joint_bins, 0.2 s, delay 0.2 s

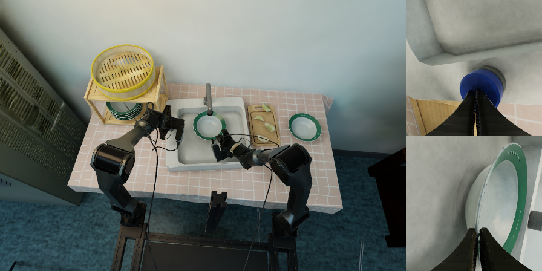R joints 38 111 -39 1 -36 -90, 347 -27 53, 67 52 -54, 44 31 84, 3. L joints -14 95 -57 0 29 83, 376 200 105, 46 -8 -89, -88 13 -46, 0. Camera -150 25 1024, 46 2 -89, 7 -100 1

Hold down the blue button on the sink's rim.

127 128 127 129 128 128 0 128 127 130 128 121 129 0
